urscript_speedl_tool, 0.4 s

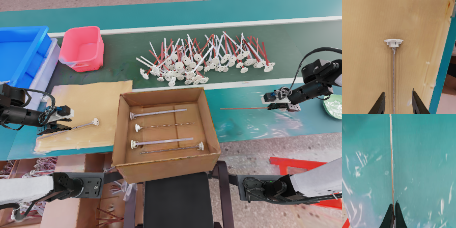R 469 534 246, -26 97 0, 0 1 100, 2. L -461 523 162, 36 93 8, 29 -3 -96, 35. Camera 613, -1 93 37, 100 1 0

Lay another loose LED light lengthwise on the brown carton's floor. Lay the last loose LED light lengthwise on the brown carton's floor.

speedl(in_tool([0.000, 0.000, 0.000, 0.00, 0.00, 0.00]), a=5) # right
rq_move(255) # right
speedl(in_tool([-0.017, -0.010, 0.024, 0.00, 0.00, 0.00]), a=5) # left
rq_move(154) # left
